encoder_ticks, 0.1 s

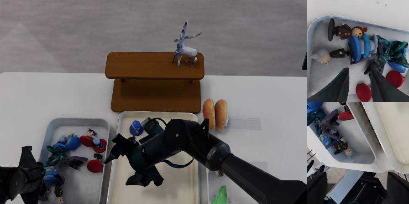R joints 44 112 -87 47 51 47, 247 113 153, -12 69 -72, -49 -67 -56, 68. L joints -1 64 -37 5 48 -107, 226 317 124, 33 6 -94, 91 23 33, 24. Camera 5 -12 866, 52 7 -85, 6 -100 -4
2554,3320,1062,2577,2632,2584,68,2034,2773,1627,2102,2595,833,24

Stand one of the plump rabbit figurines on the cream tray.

2554,3320,1062,2577,2632,2584,69,2036,2779,1628,2105,2598,833,23
